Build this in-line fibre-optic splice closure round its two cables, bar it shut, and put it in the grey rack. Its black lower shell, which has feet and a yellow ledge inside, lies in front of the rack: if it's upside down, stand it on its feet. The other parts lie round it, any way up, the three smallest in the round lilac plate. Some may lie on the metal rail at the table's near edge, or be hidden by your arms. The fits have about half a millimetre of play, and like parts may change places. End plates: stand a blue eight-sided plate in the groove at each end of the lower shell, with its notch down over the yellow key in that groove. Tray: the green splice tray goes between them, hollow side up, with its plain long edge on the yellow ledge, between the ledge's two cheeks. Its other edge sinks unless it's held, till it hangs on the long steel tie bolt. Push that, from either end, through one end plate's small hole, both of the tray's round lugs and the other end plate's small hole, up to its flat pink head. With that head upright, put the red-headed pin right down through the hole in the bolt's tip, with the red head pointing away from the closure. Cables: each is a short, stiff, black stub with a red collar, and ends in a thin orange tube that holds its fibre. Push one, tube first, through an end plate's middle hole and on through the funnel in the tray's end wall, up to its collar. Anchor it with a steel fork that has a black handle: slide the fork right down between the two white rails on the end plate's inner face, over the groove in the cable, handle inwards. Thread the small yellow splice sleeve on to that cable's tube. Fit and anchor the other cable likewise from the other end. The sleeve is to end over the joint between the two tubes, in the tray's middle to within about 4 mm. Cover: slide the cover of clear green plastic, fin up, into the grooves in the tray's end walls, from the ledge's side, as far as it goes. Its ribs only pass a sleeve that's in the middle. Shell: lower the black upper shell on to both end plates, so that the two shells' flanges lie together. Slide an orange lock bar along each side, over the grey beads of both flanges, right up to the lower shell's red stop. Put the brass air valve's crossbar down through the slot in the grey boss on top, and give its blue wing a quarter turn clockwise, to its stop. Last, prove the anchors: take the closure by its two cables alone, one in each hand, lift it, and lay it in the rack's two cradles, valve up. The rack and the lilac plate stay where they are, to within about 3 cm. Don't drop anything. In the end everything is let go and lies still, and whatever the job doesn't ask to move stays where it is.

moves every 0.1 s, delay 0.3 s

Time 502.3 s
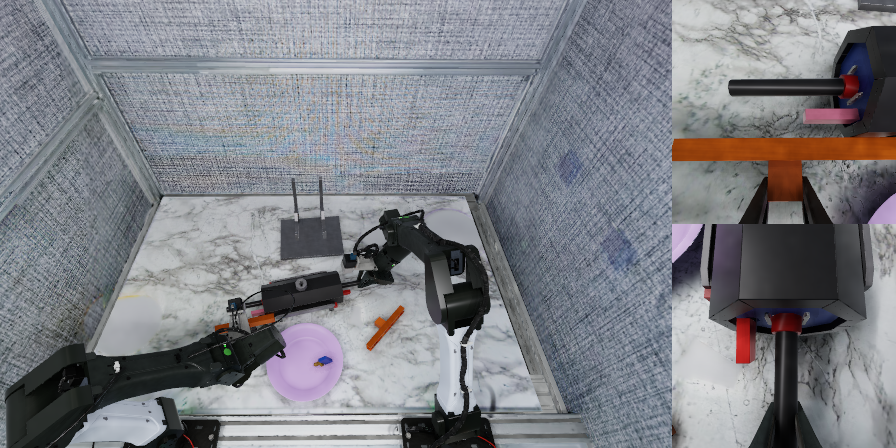C550 R516716373444581486477500597013 L444714337483572568597500525022

hold
hold
hold
hold
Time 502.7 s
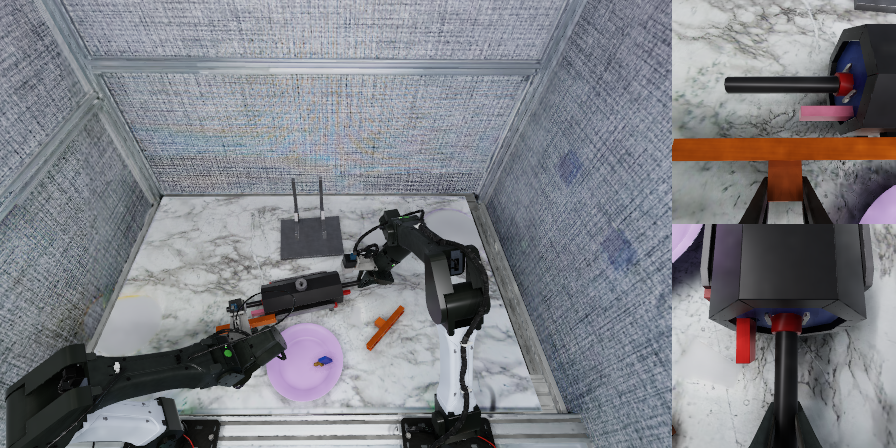C550 R516716373444581486477500597013 L445714336484572568597499525022

hold
L500500501
hold
hold
hold
